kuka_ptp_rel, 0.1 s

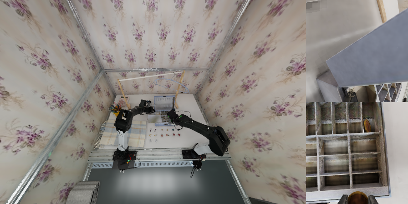R joints 39 83 55 -39 20 37, 285 -146 99, 50 -5 -86, -4 -100 4, 23. L joints -20 117 73 -6 42 -27, 419 33 66, 22 -78 -58, -25 -62 74, 0. Camera -124 59 886, 64 -1 -77, -2 -100 0

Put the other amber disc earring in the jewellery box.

R: PTP_REL {A1 -3.49, A2 2.60, A3 2.02, A4 1.90, A5 -1.77, A6 -3.26}
R: GRIP(17.3)
